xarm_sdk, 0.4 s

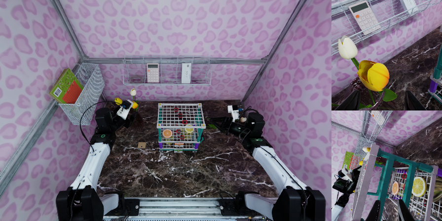R 345 -177 280, 56 81 -18, 22 -35 -91, 21. L 408 248 293, 86 -45 -25, -51 -81 -29, 55. Camera -81 59 886, 63 1 -77, 0 -100 -1
right.set_servo_cartesian([345.3, -176.6, 279.6, -100.9, -21.8, -30.7])
right.set_gripper_position(195)
left.set_servo_cartesian([408.2, 248.0, 293.1, -130.7, -67.3, -78.9])
left.set_gripper_position(508)

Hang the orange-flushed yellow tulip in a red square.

right.set_servo_cartesian([345.4, -176.7, 279.5, -101.0, -21.8, -30.7])
right.set_gripper_position(198)
left.set_servo_cartesian([432.8, 241.5, 304.4, -123.1, -67.5, -85.0])
left.set_gripper_position(500)
